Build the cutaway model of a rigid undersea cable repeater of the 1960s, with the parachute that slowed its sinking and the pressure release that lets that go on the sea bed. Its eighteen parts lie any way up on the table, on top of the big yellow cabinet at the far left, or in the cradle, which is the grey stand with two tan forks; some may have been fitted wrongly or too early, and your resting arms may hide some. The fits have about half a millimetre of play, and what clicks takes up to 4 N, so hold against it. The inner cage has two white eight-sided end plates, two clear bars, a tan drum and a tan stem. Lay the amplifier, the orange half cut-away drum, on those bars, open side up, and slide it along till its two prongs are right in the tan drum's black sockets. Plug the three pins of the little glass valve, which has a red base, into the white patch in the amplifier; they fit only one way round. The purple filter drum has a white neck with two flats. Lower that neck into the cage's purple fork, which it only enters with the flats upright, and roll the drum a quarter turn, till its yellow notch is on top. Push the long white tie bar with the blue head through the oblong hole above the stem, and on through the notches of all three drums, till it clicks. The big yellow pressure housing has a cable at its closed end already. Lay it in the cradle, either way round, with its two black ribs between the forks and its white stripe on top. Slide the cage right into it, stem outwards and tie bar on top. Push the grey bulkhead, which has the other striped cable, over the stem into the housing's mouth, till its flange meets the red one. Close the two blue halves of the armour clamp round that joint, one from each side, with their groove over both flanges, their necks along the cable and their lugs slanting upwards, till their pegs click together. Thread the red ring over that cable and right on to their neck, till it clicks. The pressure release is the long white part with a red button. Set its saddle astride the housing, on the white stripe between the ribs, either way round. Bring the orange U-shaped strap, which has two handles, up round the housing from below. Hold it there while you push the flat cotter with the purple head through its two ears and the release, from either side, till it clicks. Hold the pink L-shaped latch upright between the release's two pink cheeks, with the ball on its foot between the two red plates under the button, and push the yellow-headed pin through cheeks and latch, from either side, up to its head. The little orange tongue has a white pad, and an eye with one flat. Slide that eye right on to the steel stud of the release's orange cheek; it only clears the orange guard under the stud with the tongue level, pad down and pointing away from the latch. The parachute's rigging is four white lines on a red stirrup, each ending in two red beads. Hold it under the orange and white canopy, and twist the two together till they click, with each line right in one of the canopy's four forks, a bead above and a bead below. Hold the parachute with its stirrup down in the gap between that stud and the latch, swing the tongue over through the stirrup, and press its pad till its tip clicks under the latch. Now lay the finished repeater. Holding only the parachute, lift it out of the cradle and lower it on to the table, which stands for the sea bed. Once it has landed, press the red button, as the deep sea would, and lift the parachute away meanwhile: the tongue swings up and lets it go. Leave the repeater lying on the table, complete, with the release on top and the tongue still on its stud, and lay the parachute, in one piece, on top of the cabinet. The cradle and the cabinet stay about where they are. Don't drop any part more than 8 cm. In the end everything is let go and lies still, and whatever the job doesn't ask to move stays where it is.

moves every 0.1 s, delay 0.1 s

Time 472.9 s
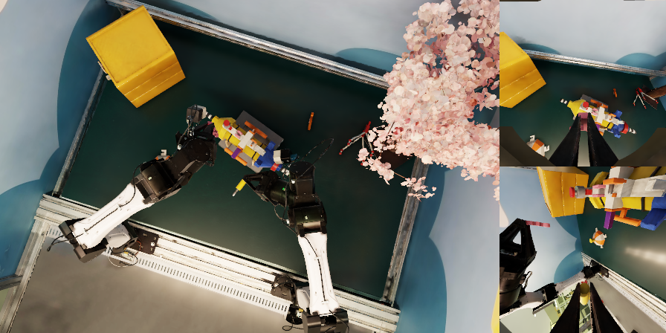C583 R497783282419548534538587468013 L475768317532557576594485471012

L551479507520515495490
L542482506519513494490
L533496507518513494490
L527505507519514494490
L522504506518513493490
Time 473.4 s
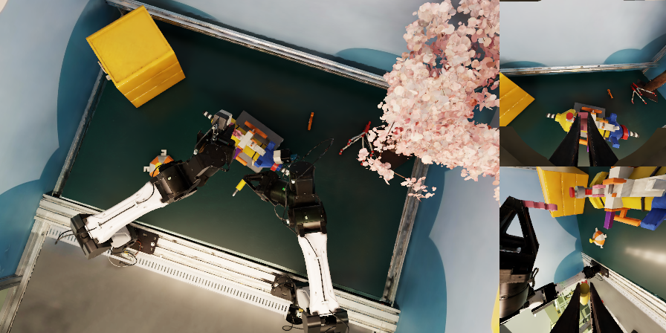C583 R497783282419548534538587468013 L488774318541549577589496455012

L518494502519514490490
L517476501520513486490
L514466501518511484490
L513464502516509484490
L512465503514507485490
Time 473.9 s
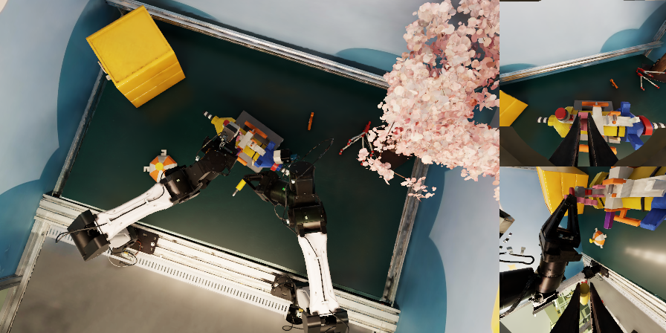C583 R497783282419548534538587468013 L490791317548545576583506444012

L510470502512506486490
L509468502510505487490
L509467502509504487490
L509466502508504487490
L509470502508504487490
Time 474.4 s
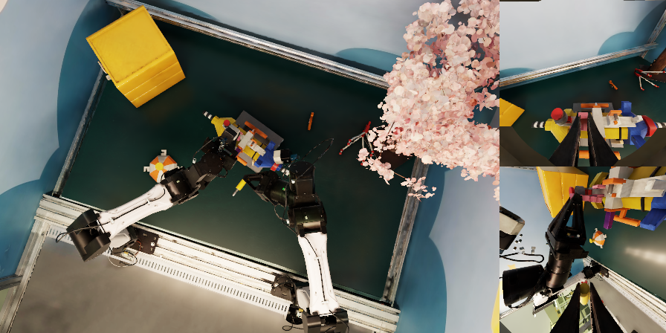C583 R497783282419548534538587468013 L490793317551540576581508442012

L509472502507504488490
L508473502507503488490
L509473502507503488490
L508473502507503489490
L508473502506503490490
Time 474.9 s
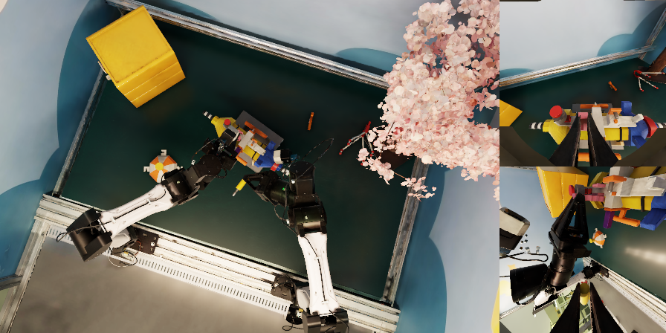C583 R497783282419548534538587468013 L490795317552538576581507441012

L508473502505503490490
L508473502505503491490
L508473502505503491490
L508473502505503490490
L508473502505503491490
L507473502505502491490
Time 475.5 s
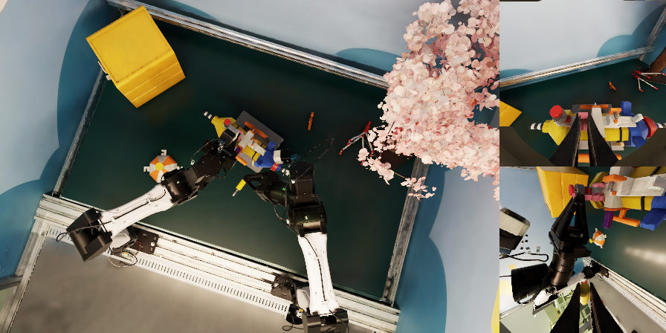C583 R497783282419548534538587468013 L490795317553537576581506441012

L506475502505502492490
L505476502505501492490
L504480502504500494490
L502485502503500495490
L501491502
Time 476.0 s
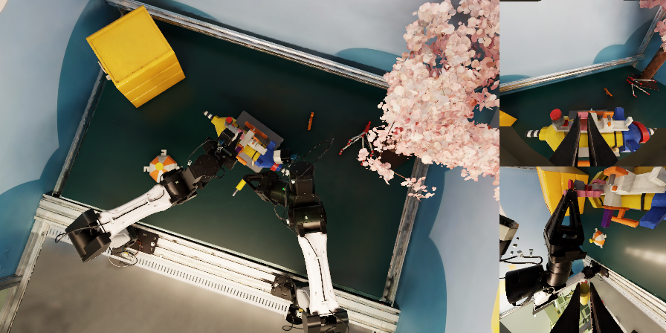C583 R497783282419548534538587468013 L493789317558530576579503439012

hold
L498507499498499503490
L499510499498499504490
L499510498498500504490
L499510499498500504490
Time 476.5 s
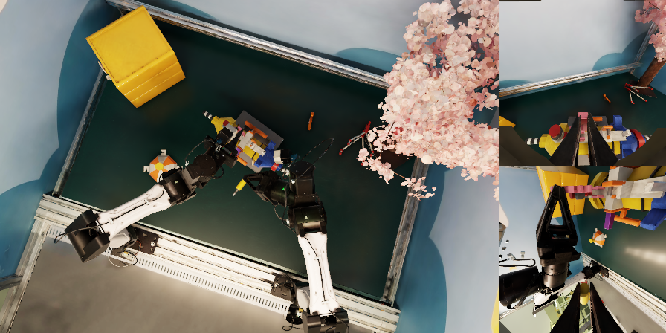C583 R497783282419548534538587468013 L493786318558526577579501439012

L499509499498500503490
L499507499499500503490
L500505499
L500503500
L500502501
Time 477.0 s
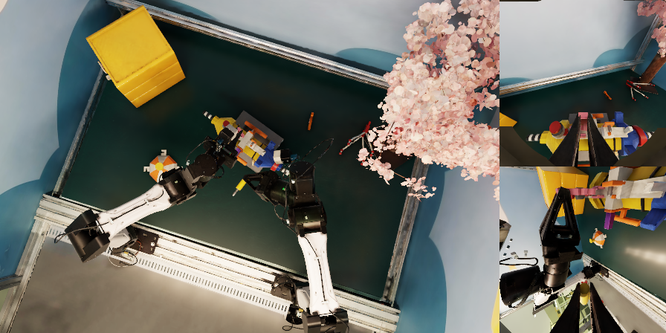C583 R497783282419548534538587468013 L492787318558529576579502439012

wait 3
L501504499
L501506499501500499490
L501507499
L500509500501499498490
L499514499
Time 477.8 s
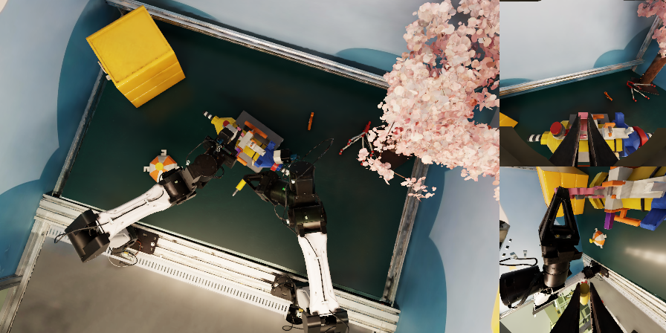C583 R497783282419548534538587468013 L492787318557528577580503440012

L499515499
L499514499
L500511499
L500512498
L500512498
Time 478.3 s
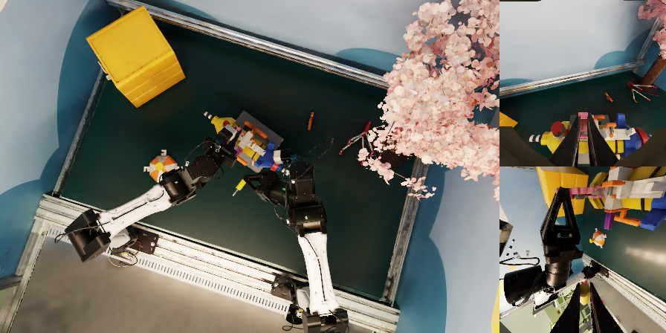C583 R497783282419548534538587468013 L492787318557526578580502440012

L500513498
L501510499
L501506499
L501502499
hold
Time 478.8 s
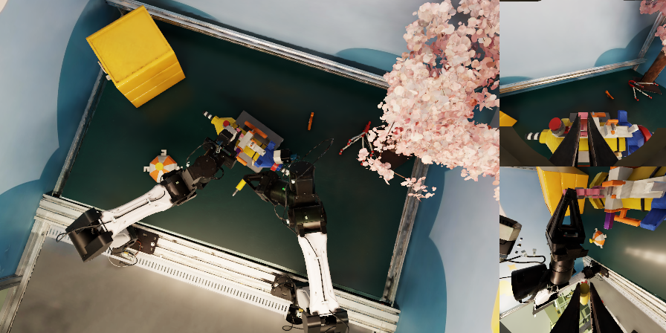C583 R497783282419548534538587468013 L492790318557527578580503440012

hold
L500503500
L501506500
L500507500
L501505500
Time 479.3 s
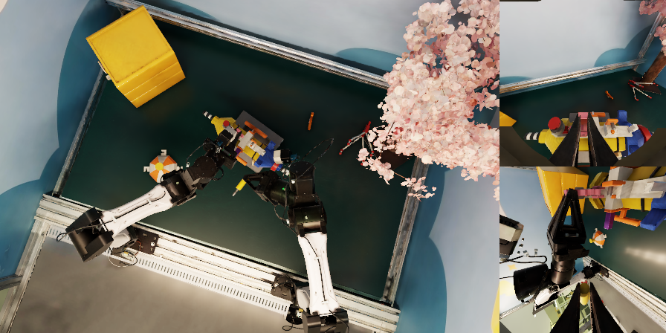C583 R497783282419548534538587468013 L492791318557527578580503440012

L500503500
hold
hold
L500504500
L500507500
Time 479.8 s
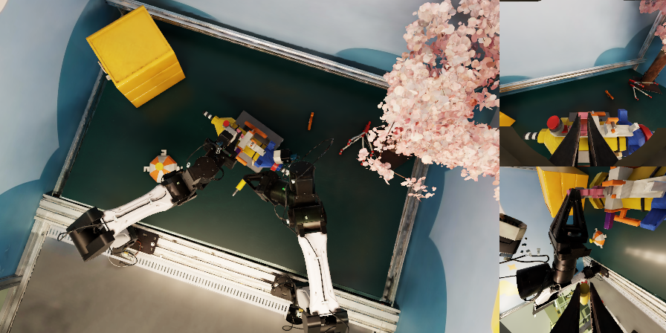C583 R497783282419548534538587468013 L492792318557527578580503440012

L500508500
L501506500
L501502500
hold
hold
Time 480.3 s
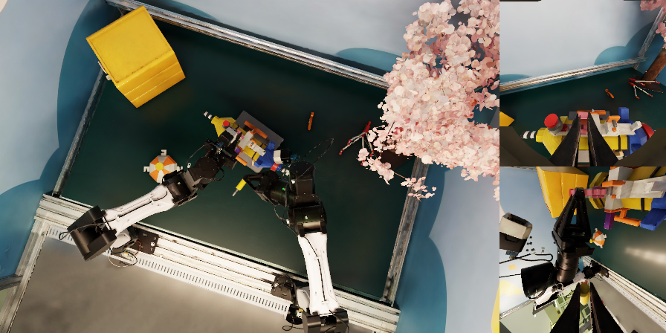C583 R497783282419548534538587468013 L492794318557527578580503440012

hold
R501490507
R501481515
R504472528
R506472535
R508487537498498499490
R508502536497497499490
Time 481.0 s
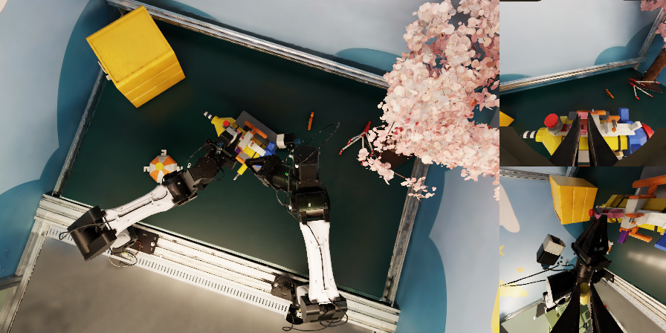C583 R498772294420547537538588471013 L492794318557527578580503440012

R508512531496496499490
R508516531496496500490
R509515531498496500490
R509515530499496501490
R510518529499496501490
